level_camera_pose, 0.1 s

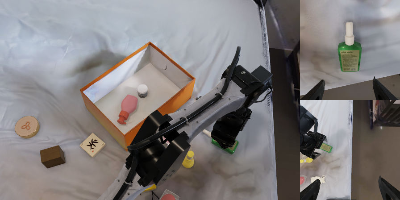R 370 492 229, 8 88 48, 99 -1 -15, 92. L 232 743 335, 15 99 -8, 56 -2 83, 75. Camera 815, 0 85 52, 100 0 0
R592623307508588548599499485092 L558686334515599492556498583075

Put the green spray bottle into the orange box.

L557689333513599490554502584076
